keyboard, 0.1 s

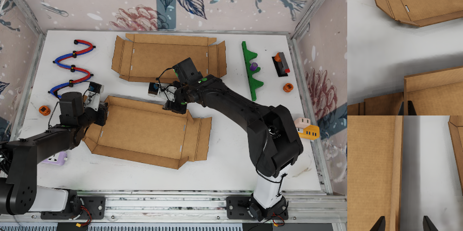R -9 772 371, -54 83 17, 14 -10 98, 43. L -240 803 373, 29 64 71, 94 -4 -35, 2. Camera 847, 2 92 38, 100 -2 0

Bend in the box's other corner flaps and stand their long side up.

R> a2 f2 s1 e1 L> x2
